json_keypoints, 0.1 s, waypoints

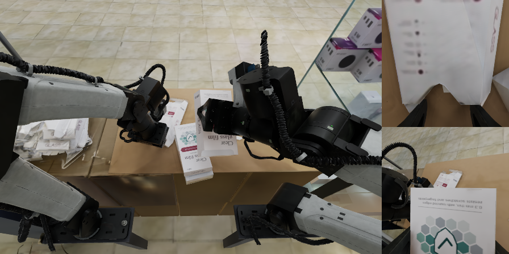R 209 -76 196, 68 44 -58, 21 -88 -42, 77. L 242 94 16, 18 -14 -97, -31 -95 8, 55. Camera -85 -5 555, 58 -3 -82, -2 -100 2
{"right": {"points": [127.0, -129.1, 266.0, 198.9, -33.6, 216.4, 219.2, -119.3, 175.7]}, "left": {"points": [220.1, 109.8, 133.2, 230.5, 58.0, 19.1, 253.3, 129.0, 13.5]}}

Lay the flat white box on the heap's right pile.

{"right": {"points": [127.2, -129.8, 265.8, 198.7, -34.9, 215.5, 219.3, -118.1, 176.3]}, "left": {"points": [239.3, 107.3, 138.1, 251.9, 53.9, 25.1, 276.3, 123.7, 19.2]}}
